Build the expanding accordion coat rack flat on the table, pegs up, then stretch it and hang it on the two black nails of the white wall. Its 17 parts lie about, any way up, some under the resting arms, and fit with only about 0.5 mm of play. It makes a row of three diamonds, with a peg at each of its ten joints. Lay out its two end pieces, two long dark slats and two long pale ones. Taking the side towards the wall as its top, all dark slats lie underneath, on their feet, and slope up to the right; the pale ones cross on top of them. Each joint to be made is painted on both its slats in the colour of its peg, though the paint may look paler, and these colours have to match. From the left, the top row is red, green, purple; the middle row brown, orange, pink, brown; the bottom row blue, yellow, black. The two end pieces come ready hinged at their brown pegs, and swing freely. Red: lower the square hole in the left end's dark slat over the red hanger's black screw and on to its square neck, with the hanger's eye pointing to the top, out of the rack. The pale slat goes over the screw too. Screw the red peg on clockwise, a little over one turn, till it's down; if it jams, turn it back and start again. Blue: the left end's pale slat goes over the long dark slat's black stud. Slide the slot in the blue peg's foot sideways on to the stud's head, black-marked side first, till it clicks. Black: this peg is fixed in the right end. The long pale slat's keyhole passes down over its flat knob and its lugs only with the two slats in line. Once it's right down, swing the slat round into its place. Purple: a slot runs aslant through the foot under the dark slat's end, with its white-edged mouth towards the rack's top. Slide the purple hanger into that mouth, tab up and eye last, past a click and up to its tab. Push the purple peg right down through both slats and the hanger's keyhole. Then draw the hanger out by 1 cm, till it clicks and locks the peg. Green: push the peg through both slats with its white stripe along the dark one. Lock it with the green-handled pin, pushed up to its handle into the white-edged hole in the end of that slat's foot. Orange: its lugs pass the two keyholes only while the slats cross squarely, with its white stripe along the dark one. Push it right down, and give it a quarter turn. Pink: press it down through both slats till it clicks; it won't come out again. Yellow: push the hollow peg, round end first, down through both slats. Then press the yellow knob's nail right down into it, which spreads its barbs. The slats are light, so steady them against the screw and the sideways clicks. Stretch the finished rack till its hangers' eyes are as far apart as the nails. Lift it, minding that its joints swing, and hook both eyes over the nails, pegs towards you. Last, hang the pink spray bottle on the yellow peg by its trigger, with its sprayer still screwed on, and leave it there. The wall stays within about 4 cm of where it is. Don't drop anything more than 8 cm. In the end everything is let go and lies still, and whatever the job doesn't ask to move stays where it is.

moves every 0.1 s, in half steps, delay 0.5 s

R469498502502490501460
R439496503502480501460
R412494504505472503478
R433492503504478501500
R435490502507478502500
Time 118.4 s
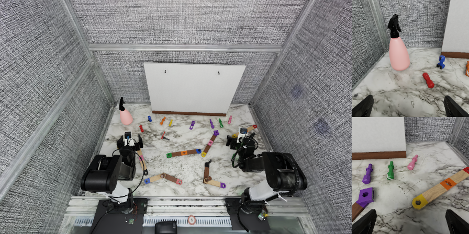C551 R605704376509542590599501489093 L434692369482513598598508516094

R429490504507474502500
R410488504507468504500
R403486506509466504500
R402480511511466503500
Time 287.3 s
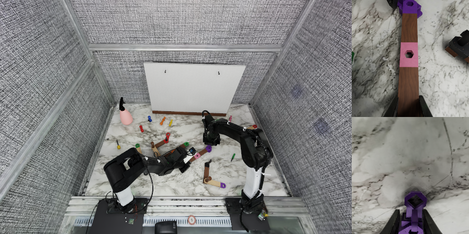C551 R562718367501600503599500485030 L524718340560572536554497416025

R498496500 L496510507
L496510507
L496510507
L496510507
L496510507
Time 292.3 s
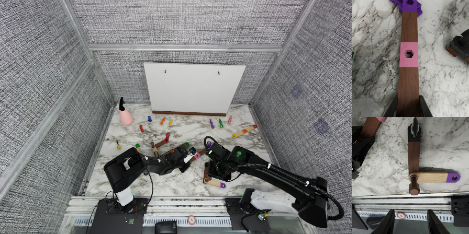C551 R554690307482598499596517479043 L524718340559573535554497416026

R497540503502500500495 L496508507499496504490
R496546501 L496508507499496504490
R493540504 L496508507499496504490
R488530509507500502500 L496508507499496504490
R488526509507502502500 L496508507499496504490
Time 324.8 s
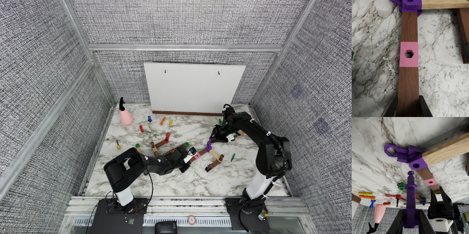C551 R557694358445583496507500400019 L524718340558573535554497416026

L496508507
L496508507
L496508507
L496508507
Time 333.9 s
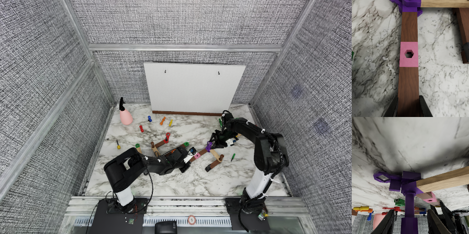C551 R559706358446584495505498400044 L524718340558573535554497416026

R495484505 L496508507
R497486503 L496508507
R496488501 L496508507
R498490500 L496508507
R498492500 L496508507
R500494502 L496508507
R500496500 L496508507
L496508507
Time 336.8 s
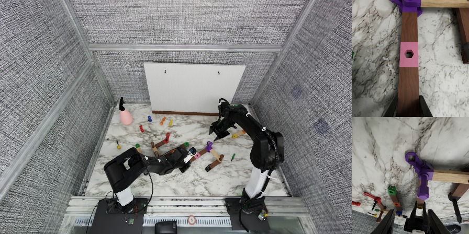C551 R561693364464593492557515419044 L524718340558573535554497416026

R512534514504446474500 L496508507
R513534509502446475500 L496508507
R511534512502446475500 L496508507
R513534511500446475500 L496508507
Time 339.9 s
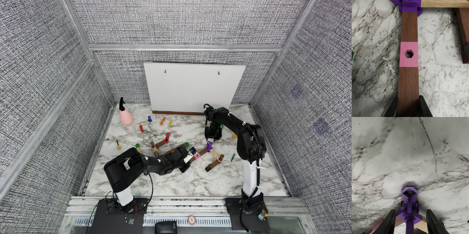C551 R564711370500599488598497480041 L524718340558573535554497416026

R499538496 L496508507
R500534494 L496508507
R499528494 L496508507
R499522494 L496508507
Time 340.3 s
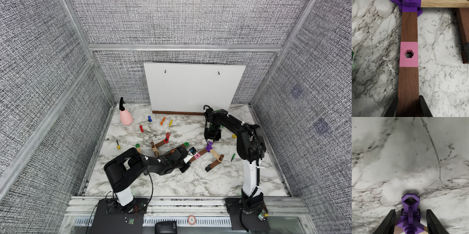C551 R564714371500599489598498480041 L524718340558573535554497416026

R499520494 L496508507
R500520494 L496508507
R500520494 L496508507
R500516492 L496508507
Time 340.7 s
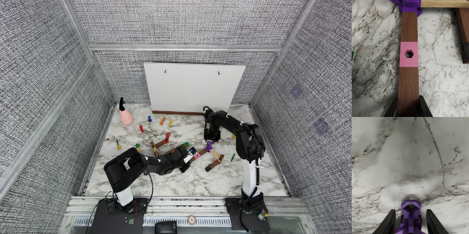C551 R564717371500599489598498480041 L524718340558573535554497416026

R499510496 L496508507
L496508507
L496508507
L496508507
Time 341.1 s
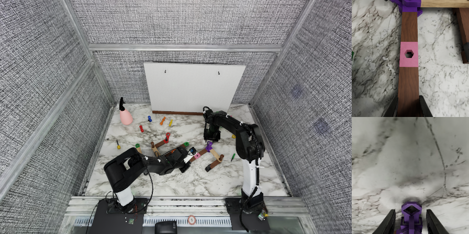C551 R564718371500599489598498480041 L524718340558573535554497416026

L496508507
L496508507
L496508507
R500500498500500500495 L496508507
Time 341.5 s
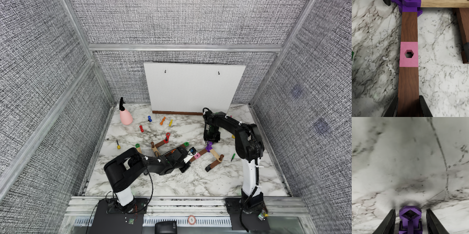C551 R564719371500599488598497479041 L524718340558573535554497416026

R500500498500500500495 L496508507
R502500500500500500495 L496508507
R502500500500500500495 L496508507
R502500500500500500495 L496508507
R502500500500500500495 L496508507
R502498500500500500495 L496508507
R500498500500500502495 L496508507
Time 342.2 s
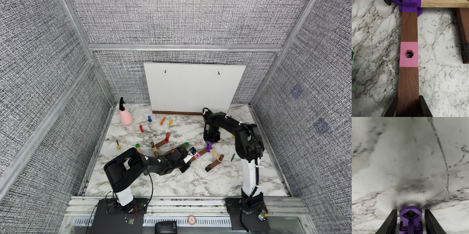C551 R564719371500599488598497479036 L524718340558573535554497416026

R500498500500500502495 L496508507
R502498500500500500495 L496508507
R500498500500500500495 L496508507
R500498500500500500495 L496508507
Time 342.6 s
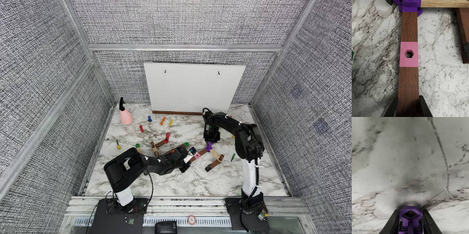C551 R564719370500599488598497479029 L524718340558573535554497416026

R502498500500500500508 L496508507
L496508507
L496508507
L496508507
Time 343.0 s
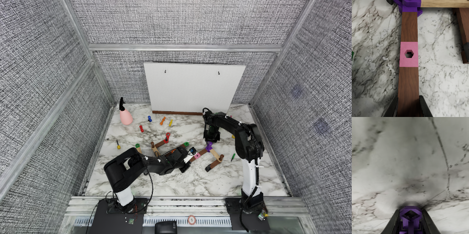C551 R564719370500599488598498479028 L524718340558573535554497416026

L496508507
L496508507
L496508507
L496508507
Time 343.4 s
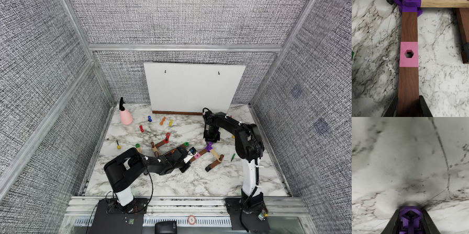C551 R564719370500599488598498479028 L524718340558573535554497416026

L496508507
L496508507
L496508507
L496508507
L496508507
R501496506 L496508507
R505496511 L496508507
R504496517 L496508507
R504496522 L496508507
R504496522 L496508507
R505496528 L496508507
R506496531 L496508507
R507494533 L496508507
R506496531506500500500 L496508507
R506496531508500500500 L496508507
R505496528506500500500 L496508507
R505496528506500500500 L496508507
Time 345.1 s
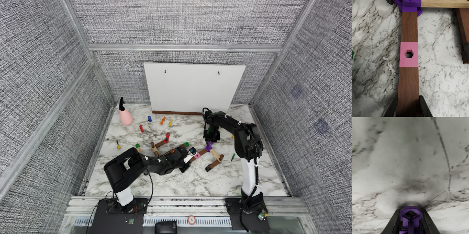C551 R564719371500599485598497480028 L524718340558573536555497416026

R505498528506500500500 L496508507
R505498521506500499500 L496508507
R503500514 L496508507
R503498512 L496508507
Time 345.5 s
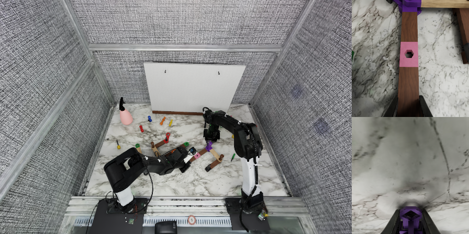C551 R564719371499599485598498480028 L524718340558573536555497416026

R502500510 L496508507
R502500508 L496508507
R501500506 L496508507
R503500505 L496508507
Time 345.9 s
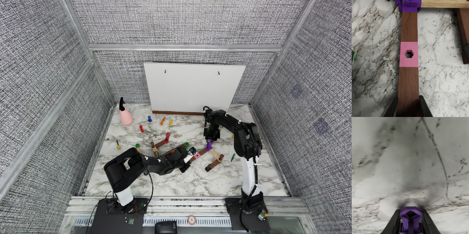C551 R564719373499599486598498480028 L524718340558573536555497417026

R503500505 L496508507
R503500503 L495508505
R503500503 L495508505
R503500503 L495508505
R503500503 L495508505
R503500503 L495508505
L495508505
L495508505
L495508505
R502500500 L495508505
R501500496 L495508505
R500500494 L495508505
R501500496 L495508505
R501500496 L495508505
R501500496 L495508505
R500500494 L495508505
R500500494 L495508505
R500500494 L495508505
R501498496 L495508505
R500498494 L495508505
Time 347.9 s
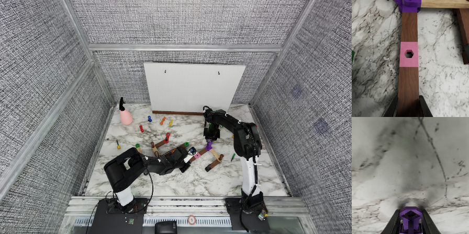C551 R564719374499599486598498480028 L524718340558573536555497417026

R499498494 L495508505
R501498496 L495508505
R501498496 L495508505
R500498494 L495508505
R499498494 L495508505
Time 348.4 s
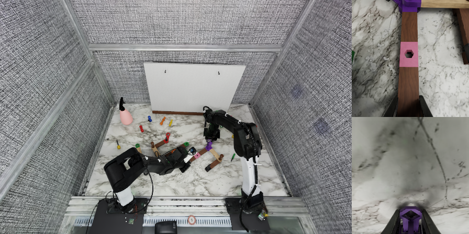C551 R565719374499599487598498480028 L524718340558573536555497417026

R499498496498500500514 L497506503499498502514
R500498498498500500513 L500502500499498502513
R495498497497500503508 L500502500499498502512
R490498492496500507500 L506492509
R488498493494500510500 L504492509
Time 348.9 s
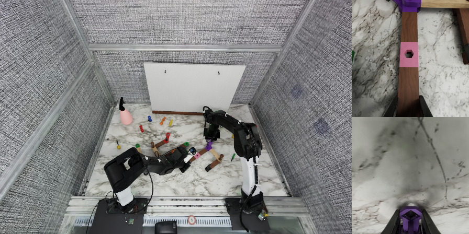C551 R565719374500599488598498480028 L524718340558573536555497417026

R485498491494500510500 L506492509
R485498489494500510500 L506492509
R485498489494500510500 L506492509
R487498491494500508500 L506492509
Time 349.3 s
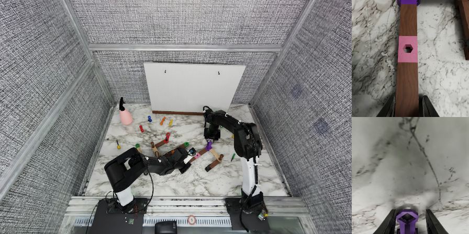C551 R566719375504599490598494480040 L523720339556575535555497417037

R490498492495500505500 L506492509
R495498495 L506492509
L506492509
L506492509
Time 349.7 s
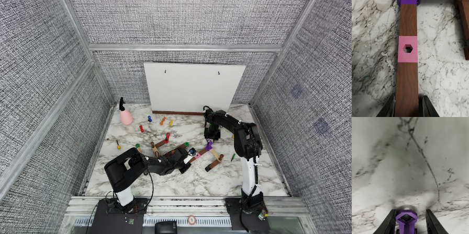C551 R566719375502599490598496480040 L523720339556575535555497417037

R499500504 L506492509
R499500504 L506492509
L506492509
L506492509
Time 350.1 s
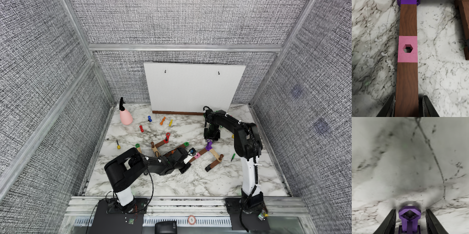C551 R565719374500599487598497480040 L523720339556575535555497417037

L506492509
L506492509
L506492509
L506492509
